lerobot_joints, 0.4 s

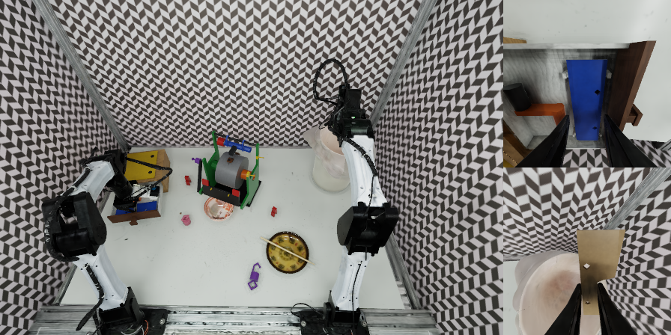R joints -2 116 129 -44 24 -15, 555 -394 339, 74 -44 -50, -23 -87 44, 21. L joints 13 113 92 -68 0 94, 368 391 81, 0 0 -100, -99 -16 0, 48. Camera -103 -68 887, 63 2 -78, 1 -100 -1
{"right_j1.pos": -2.4, "right_j2.pos": 116.4, "right_j3.pos": 128.6, "right_j4.pos": -43.7, "right_j5.pos": 24.3, "right_j6.pos": -15.4, "right_grip.pos": 22, "left_j1.pos": 12.8, "left_j2.pos": 113.4, "left_j3.pos": 92.1, "left_j4.pos": -68.0, "left_j5.pos": 0.1, "left_j6.pos": 93.8, "left_grip.pos": 50}

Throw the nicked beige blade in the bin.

{"right_j1.pos": -2.5, "right_j2.pos": 116.4, "right_j3.pos": 128.1, "right_j4.pos": -43.6, "right_j5.pos": 23.5, "right_j6.pos": -15.4, "right_grip.pos": 54, "left_j1.pos": 12.8, "left_j2.pos": 113.4, "left_j3.pos": 92.1, "left_j4.pos": -68.0, "left_j5.pos": 0.1, "left_j6.pos": 93.8, "left_grip.pos": 50}
